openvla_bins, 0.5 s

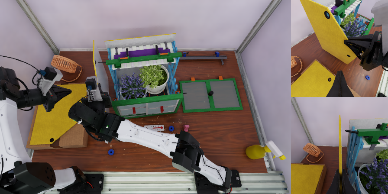R -191 -43 703, -11 -79 60, 99 -10 6, 5. L -292 -19 654, 67 -18 72, 61 68 -40, 0. Camera 875, -1 -42 -91

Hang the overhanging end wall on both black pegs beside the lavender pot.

137 131 131 128 129 126 10 128 128 128 128 128 128 0
